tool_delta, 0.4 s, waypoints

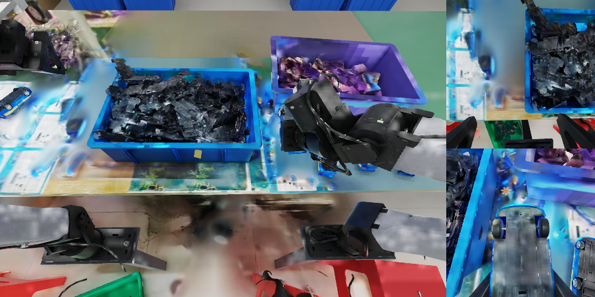R 176 414 321, -3 72 69, 100 -2 7, 49. L -361 258 349, 0 89 45, 100 0 1, 92. Camera 556, 1 84 54, 100 -1 0

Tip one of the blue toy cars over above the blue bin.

R504501498499501501457 L500500500
